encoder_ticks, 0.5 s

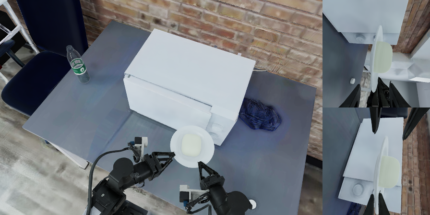R joints 9 39 16 7 -37 -99, 248 -41 199, 67 71 -22, 15 15 98, 5. L joints -10 19 13 -6 26 -84, 224 66 208, 80 -58 -17, 13 -11 99, 41. Camera 2 -6 971, 44 21 -87, 43 -90 0
2145,2495,2230,2130,1632,923,5,1940,2266,2201,1980,2348,1092,41

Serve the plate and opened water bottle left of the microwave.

2146,2496,2239,2134,1633,927,0,1893,2356,2183,2083,2297,1077,40
